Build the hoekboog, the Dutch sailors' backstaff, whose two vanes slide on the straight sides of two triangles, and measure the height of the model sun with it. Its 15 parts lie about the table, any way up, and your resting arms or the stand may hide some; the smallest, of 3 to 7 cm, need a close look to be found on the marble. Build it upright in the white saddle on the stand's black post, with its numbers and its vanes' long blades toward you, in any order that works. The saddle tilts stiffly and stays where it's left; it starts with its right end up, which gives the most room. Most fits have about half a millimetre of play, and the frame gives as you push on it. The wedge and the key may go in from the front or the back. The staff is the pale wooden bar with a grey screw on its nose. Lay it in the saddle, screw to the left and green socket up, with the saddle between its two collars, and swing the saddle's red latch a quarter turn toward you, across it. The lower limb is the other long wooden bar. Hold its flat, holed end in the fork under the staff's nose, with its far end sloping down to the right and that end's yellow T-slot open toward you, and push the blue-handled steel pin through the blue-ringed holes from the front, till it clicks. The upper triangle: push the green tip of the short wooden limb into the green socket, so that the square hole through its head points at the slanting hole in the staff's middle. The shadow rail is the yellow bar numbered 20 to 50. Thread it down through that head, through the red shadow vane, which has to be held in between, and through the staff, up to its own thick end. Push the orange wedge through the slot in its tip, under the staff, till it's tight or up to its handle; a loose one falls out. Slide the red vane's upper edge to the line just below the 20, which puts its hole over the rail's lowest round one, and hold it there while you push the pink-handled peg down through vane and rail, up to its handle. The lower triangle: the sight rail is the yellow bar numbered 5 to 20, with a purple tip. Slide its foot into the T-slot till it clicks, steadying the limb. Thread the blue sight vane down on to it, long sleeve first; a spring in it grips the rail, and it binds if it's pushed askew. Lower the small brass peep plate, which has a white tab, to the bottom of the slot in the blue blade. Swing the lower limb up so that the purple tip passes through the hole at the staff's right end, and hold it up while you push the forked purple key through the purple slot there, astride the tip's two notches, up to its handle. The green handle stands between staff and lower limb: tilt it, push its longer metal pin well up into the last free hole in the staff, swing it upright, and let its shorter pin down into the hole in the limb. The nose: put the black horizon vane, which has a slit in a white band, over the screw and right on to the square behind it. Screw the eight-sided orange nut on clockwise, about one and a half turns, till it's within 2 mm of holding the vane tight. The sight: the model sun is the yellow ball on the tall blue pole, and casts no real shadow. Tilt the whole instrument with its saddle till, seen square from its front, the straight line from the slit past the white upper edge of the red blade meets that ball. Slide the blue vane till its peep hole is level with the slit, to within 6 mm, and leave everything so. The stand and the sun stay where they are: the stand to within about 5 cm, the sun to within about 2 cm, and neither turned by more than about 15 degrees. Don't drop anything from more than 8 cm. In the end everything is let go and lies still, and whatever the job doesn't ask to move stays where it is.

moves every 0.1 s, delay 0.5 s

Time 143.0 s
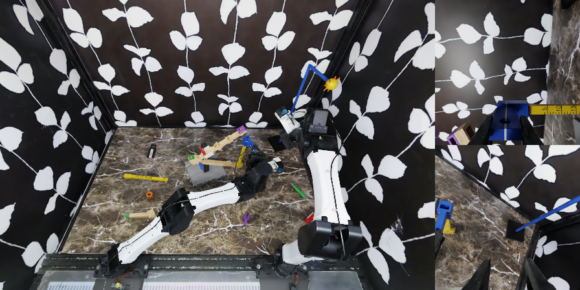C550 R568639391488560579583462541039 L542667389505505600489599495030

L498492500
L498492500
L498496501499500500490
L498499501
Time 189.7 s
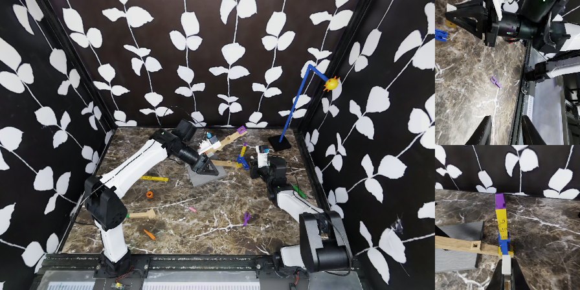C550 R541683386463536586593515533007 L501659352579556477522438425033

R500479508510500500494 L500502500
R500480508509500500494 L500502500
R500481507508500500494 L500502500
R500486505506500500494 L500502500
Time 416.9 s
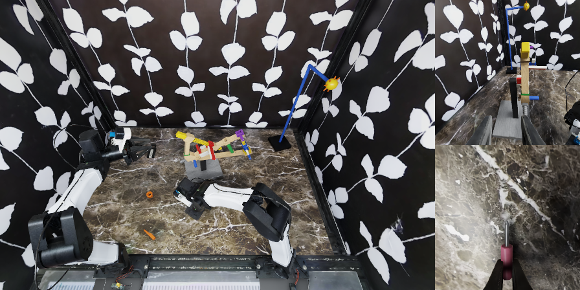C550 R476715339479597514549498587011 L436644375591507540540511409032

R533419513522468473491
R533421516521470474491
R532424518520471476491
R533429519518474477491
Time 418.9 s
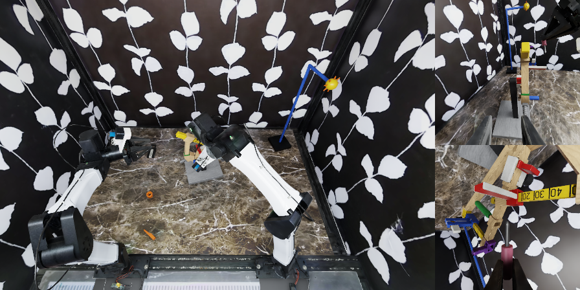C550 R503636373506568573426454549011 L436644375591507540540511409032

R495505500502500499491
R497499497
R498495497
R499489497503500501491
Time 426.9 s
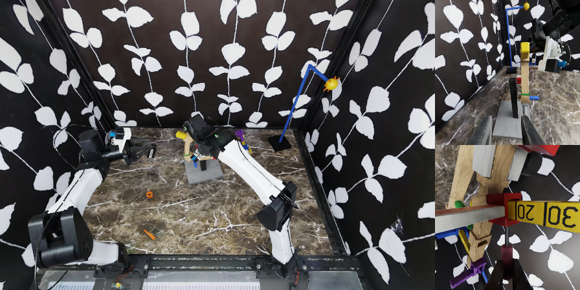C550 R502646387520559578432451554011 L436644375591507540540511409032

R499503498
R500502497497500500490
R501502497497501500490
R502502497496501500490
R501502498497502500490
R501502498498500500490
R501502498500499500490
R501502499501498500490
R501502498501496500490
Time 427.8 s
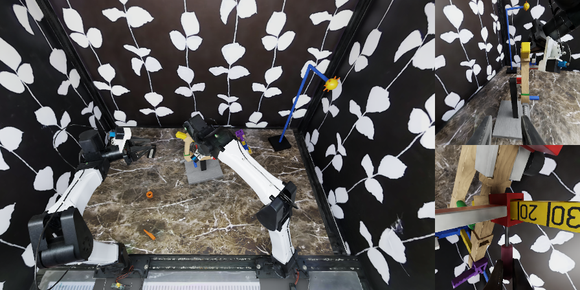C550 R502646387520560577432452555011 L436644375591507540540511409032

R499501499500497499490
R498501500
R498501500498498499490
R498501500
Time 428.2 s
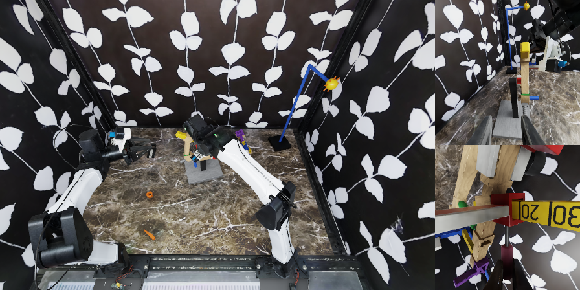C550 R502646387521560577433451556011 L436644375591507540540511409032

R498501500
R498501500
R498501500
R498501501
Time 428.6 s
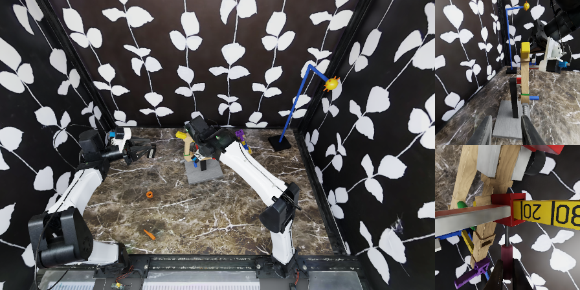C550 R502646386520559578433450555011 L436644375591507540540511409032

R498501501
hold
hold
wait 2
R502498500499500500490
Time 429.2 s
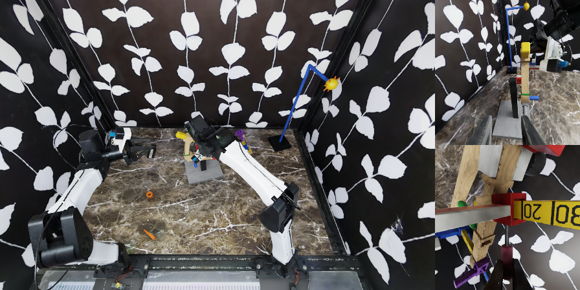C550 R502646386519560578432451555011 L436644375591507540540511409032

R505496500499500499490
R507493501
R509490501
R509490501
R508490502503502499490
R507491503503501498490
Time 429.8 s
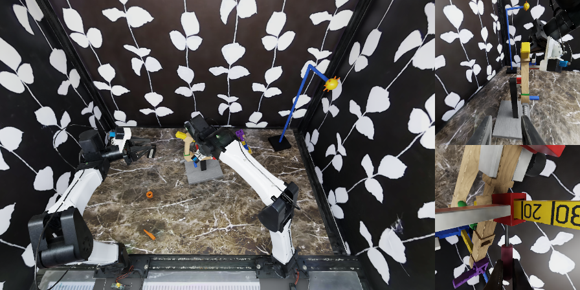C550 R502646386519560577432452555011 L436644375591507540540511409032

R506492505502501497490
R505493506502501497490
R504494508503501498490
R505494506503502499490
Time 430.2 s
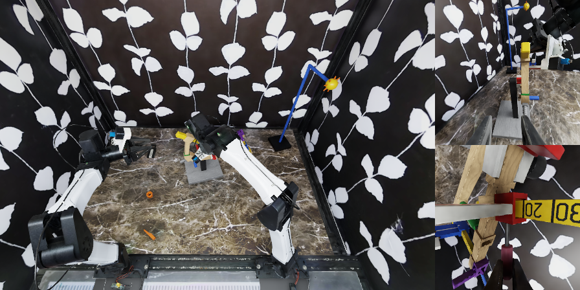C550 R502646386517563576430453555011 L436644375591507540540511409032

R505494506503502499490
R505494505504502500490
R505494505504502500490
R505494505504503500490
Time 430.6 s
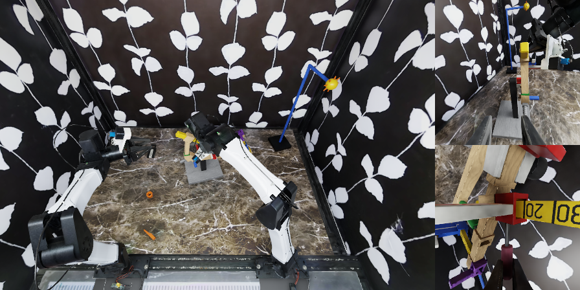C550 R502646387517564575428455554011 L436644375591507540540511409032

R505493504504503500490
R505494504503503500490
R504494503503502500490
R503494503503502500490
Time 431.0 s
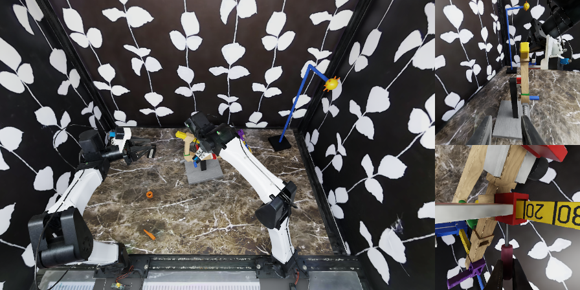C550 R502646387517564575428456553011 L436644375591507540540511409032

R502494502503502500490
R503495502
R504496501
R504496501
R502497500
R502498500
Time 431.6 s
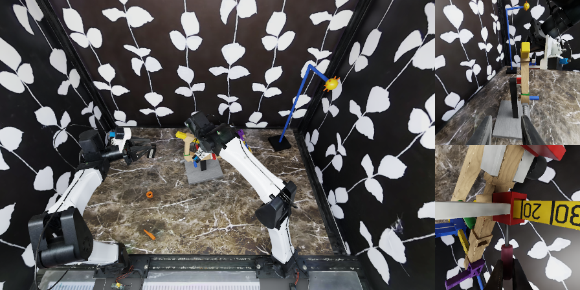C550 R502646387517563576428455553011 L436644375591507540540511409032

R501498500
hold
hold
hold
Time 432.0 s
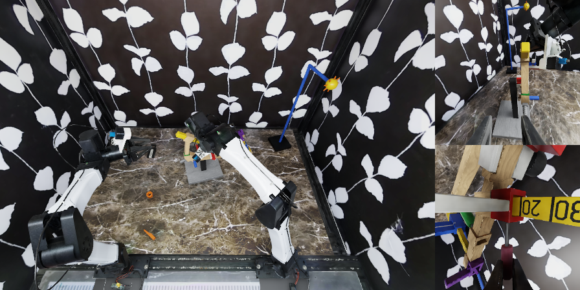C550 R502645388518562576428455553011 L436644375591507540540511409032

R500498497500501501490
R500498495500502502490
R500498495
R501499496
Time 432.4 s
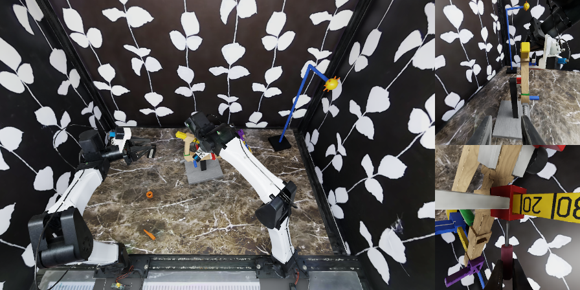C550 R503645388518562577428455553011 L436644375591507540540511409032

R501499496
R500500496
R500500496
R500500496
R499500497
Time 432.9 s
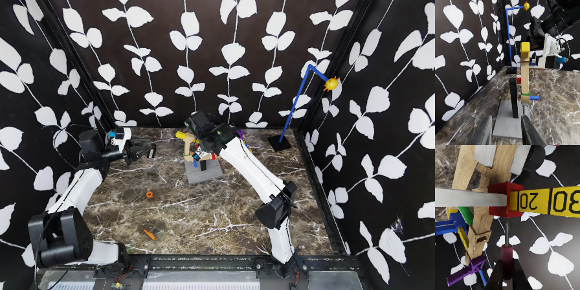C550 R503644388519561577431453555011 L436644375591507540540511409032

R499500498
hold
hold
hold
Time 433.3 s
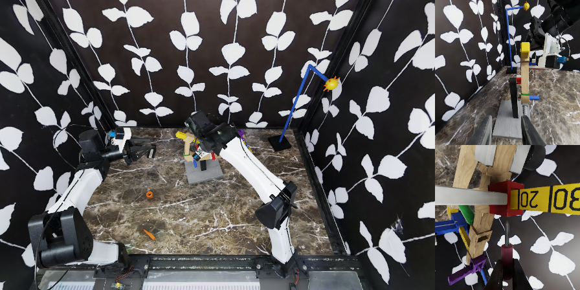C550 R503644388519562576431453555011 L436644375591507540540511409032

R499501499
R498503499
R497503499
R497504499
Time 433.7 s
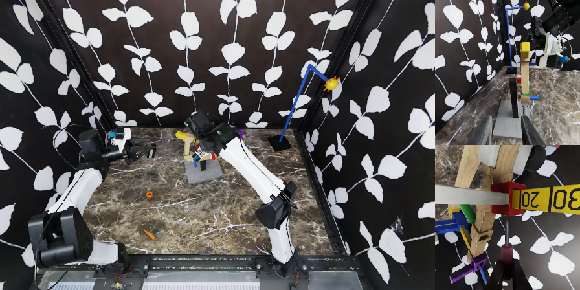C550 R503644387519562576431454555011 L436644375591507540540511409032

R497506500
R497507500
R497508501
R497508501
R496508501
R496509501
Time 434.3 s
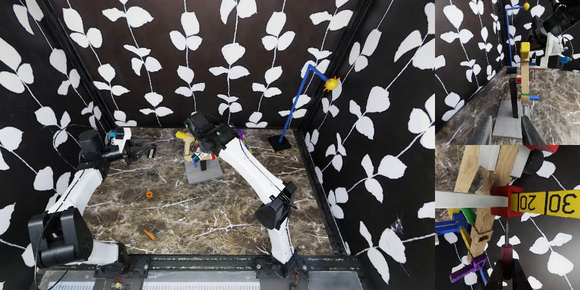C550 R502644386519562576430453555011 L436644375591507540540511409032

R496508502
R497506502
R497505502
R498505502
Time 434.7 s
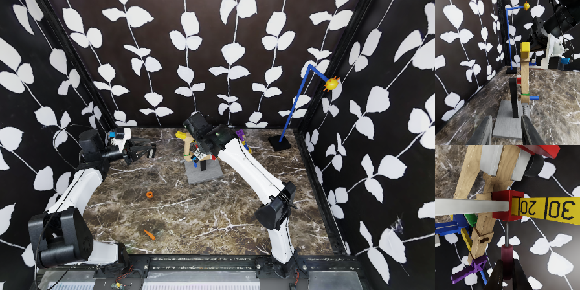C550 R502645386519562576430454555011 L436644375591507540540511409032

R498505502
R498505502
R498504502
R499503501
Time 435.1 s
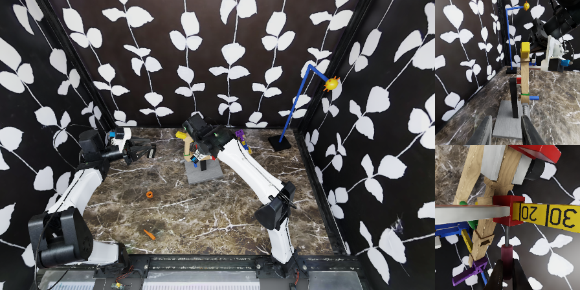C550 R501646386519562576430454555011 L436644375591507540540511409032

R499503501
R499502500
hold
hold
hold
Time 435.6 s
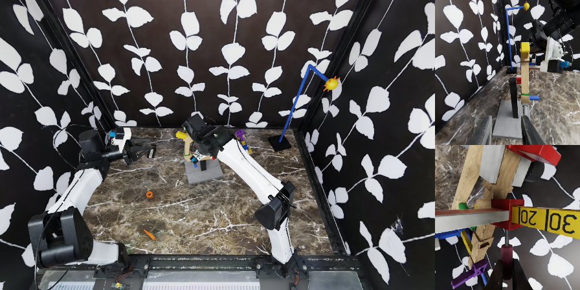C550 R501646386519562576431454555011 L436644375591507540540511409032

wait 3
R499501500
R498500500
R497499499
R496498499
R496498499
R497498499
R497498499
R497498499
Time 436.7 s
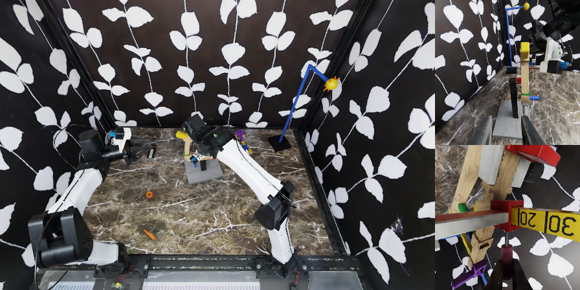C550 R501647386519561576431453555011 L436644375591507540540511409032

R497498499
R497498499
R497498499
R497498499
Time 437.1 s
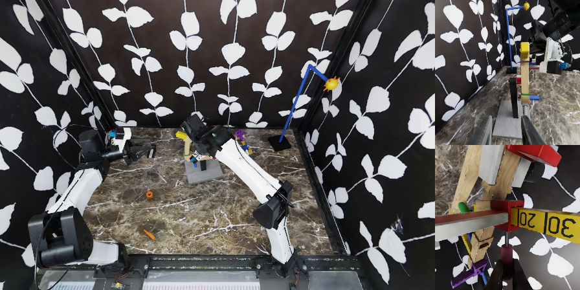C550 R500646386521561576430454555011 L436644375591507540540511409032

R497498499
R498499499
hold
hold
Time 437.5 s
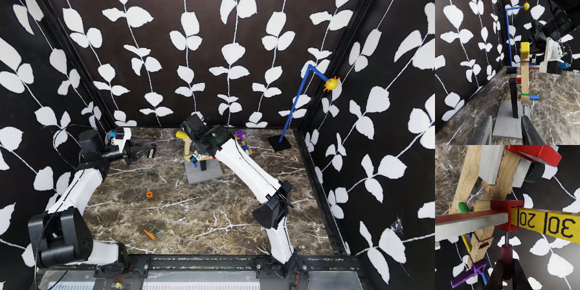C550 R500646386521561576430455556011 L436644375591507540540511409032

hold
R498499500
R498498499
R497497499
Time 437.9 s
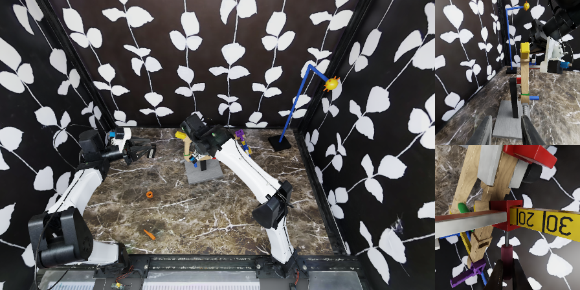C550 R500646386520562576430454555011 L436644375591507540540511409032

R497497499
R498498499
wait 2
R503499501
R503499501
R503499501
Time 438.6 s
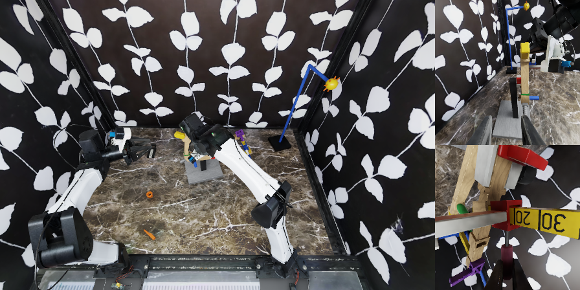C550 R499645386519562576431453555011 L436644375591507540540511409032

R503499501
R503499501
R502499501
R502499501
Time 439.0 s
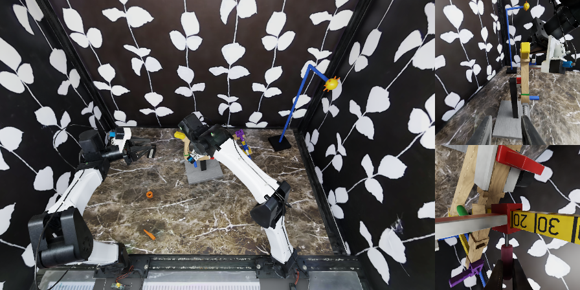C550 R498645386518562576430453555011 L436644375591507540540511409032

R502499501
R502499501
R502500501
R502500501
R502500501
R502500501
hold
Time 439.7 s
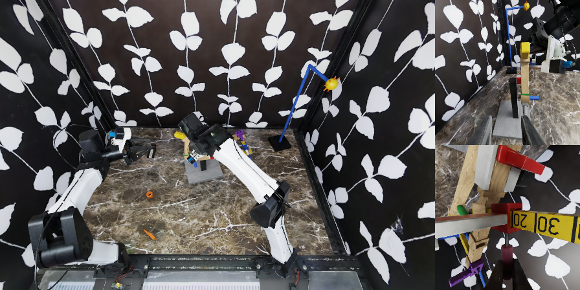C550 R498645386518562576430454555011 L436644375591507540540511409032

R500501500
R499503500
R498506499
R497507499499500500490
R495505498
R494504496499499501491
R493504496
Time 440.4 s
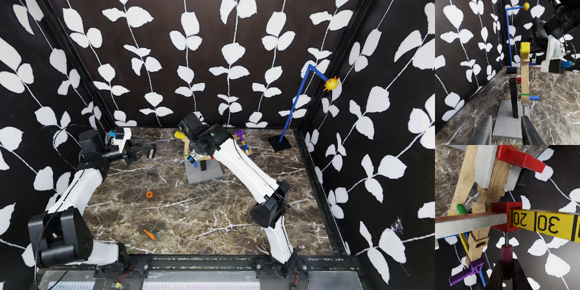C550 R498645386519562576430454555011 L436644375591507540540511409032

R491506496
R490507497498498501490
R490509498
R490510499
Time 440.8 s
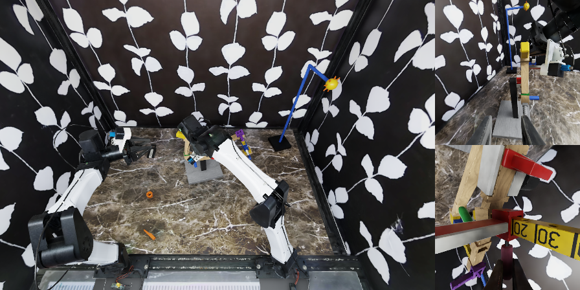C550 R498647386520562576430455556011 L436644375591507540540511409032

R491511498
R491512497
R500500500500500500491
R500500500500500500491
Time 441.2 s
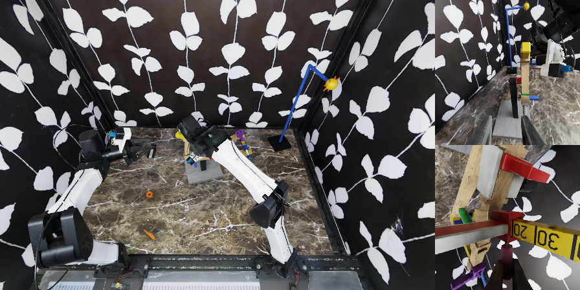C550 R497648385520562576430455556011 L436644375591507540540511409032

hold
hold
R499500500500500500514
R499500500500500500509
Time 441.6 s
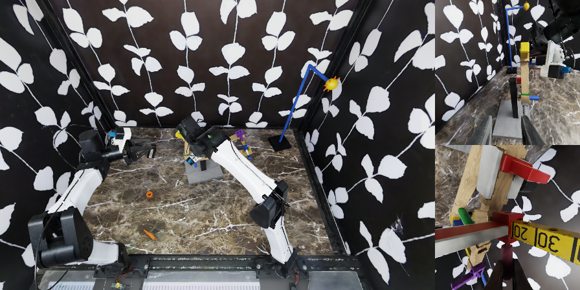C550 R497648385521561576430455555011 L436644375591507540540511409032

R500501500499500500506
R501500500
R505497500
R508495500500501500500
R512490502500502500500
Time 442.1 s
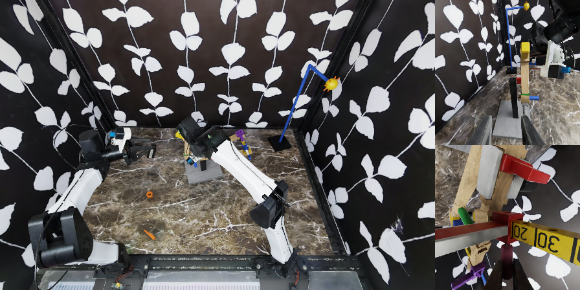C550 R497648385521561576430455555017 L436644375591507540540511409032

R517485503501503501500
R517484504501503502481
R514489503501502501481
R508492500
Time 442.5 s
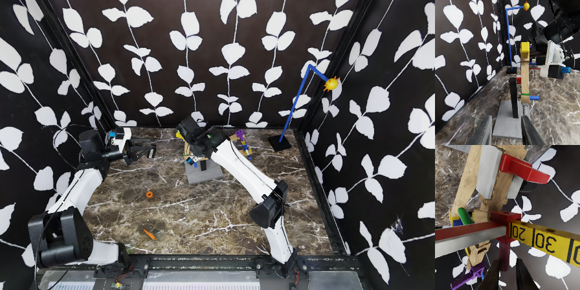C550 R497648386521561576430455555019 L436644375591507540540511409032

R504494498
R502494497
R502494498
R502494498
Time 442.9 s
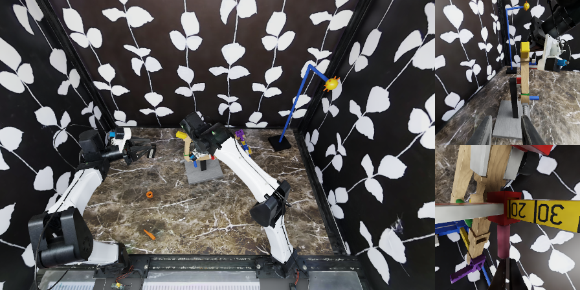C550 R501644387522560577433453557002 L436644375591507540540511409032

R502495498
R502496498
R502497498
R502497498
R501497499
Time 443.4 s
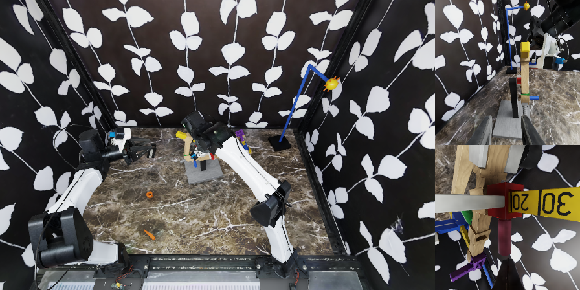C550 R502644388523560576433452557000 L436644375591507540540511409032

R501497499
R501497499
R501497499
R501497499
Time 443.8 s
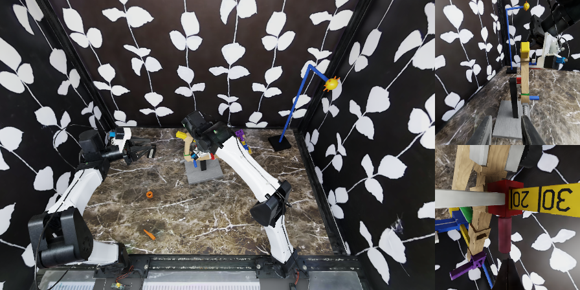C550 R502643387523560576433453557000 L436644375591507540540511409032

R501497499
R500498499
hold
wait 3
R499500495498499501500 L498507500494494501500
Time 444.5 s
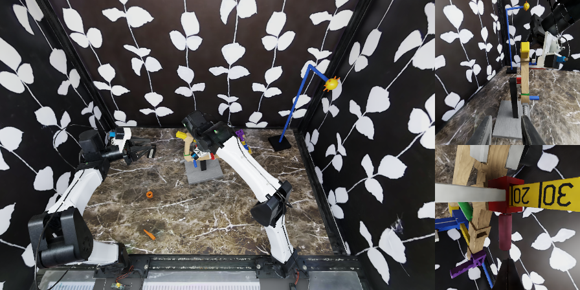C550 R503643387523560577433453557000 L436644375591507540540511409032

R498500489496498502500 L496514499488488501500
R501496482492496509500 L492527490479479501500
R505492478490495516500 L489537481472472501500
R516484474486495526500 L486544473467466501500
R526481472483494533500 L484548470464462501500
R532479468482493538500 L483552467462460501500
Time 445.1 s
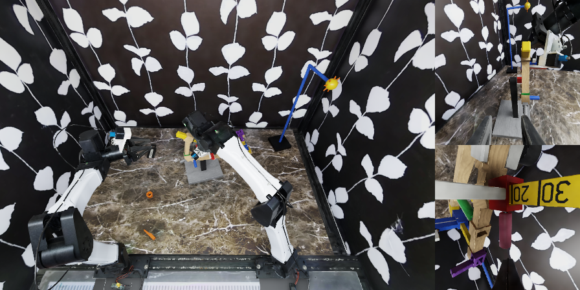C550 R503643387522561576433453557000 L436645375590508542542509409032

R529479462482491541500 L482555466461459501500
R517475464486488544500 L479556465462458501500
R506471469491486545500 L476557463462456501500
R495481490496484545500 L475556461463455501500
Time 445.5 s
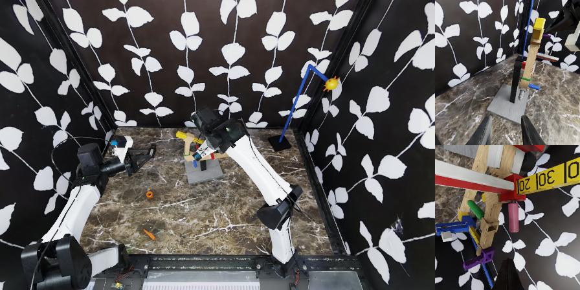C550 R506638381508570571438448559000 L434653368577521561563491423032

R487489511500483545500 L474554460465455501500
R485508530502482543500 L475551460467456501500
R487517541504482541500 L476548460469457501500
R494522534506481538500 L479543462471460501500
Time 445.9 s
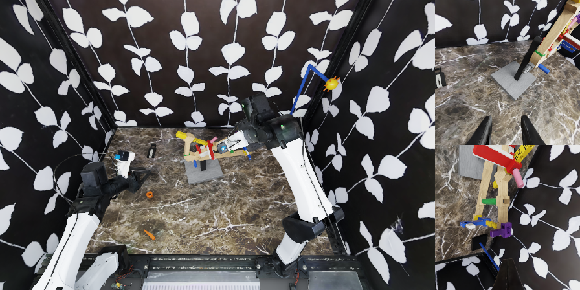C550 R524627371478574563461434564000 L432665356553543573585473455032

R501517524509481536500 L481539463473462502500
R508514507512481535500 L483535466475464502500
R514512493513480534500 L486530467476466502500
R519516480513481531500 L487526469478467501500
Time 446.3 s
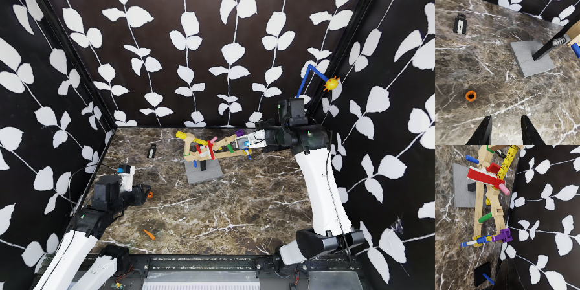C550 R528628372446561557485426565000 L430677343529566569594465494032

R522519473512482528500 L489523469479467501500
R518521474506488522500 L491523469479469502500
R513520479502493516500 L492523469478470503500
R504508487502494510500 L492521472480473503500
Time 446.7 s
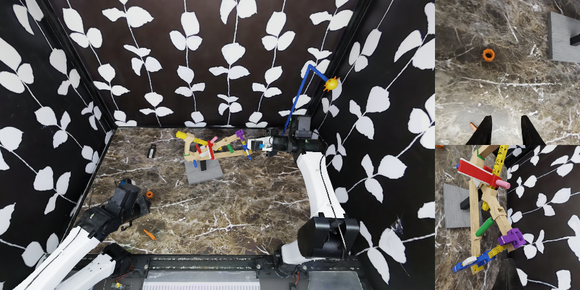C550 R534643379424540551504424565000 L430690331511585552591470530032

R499500492502495506500 L493520473482477503500
R497495496502495504500 L494515479486484503500
R497498496500496504500 L492512482489490504500
R497499497500497503500 L491509485492494504500
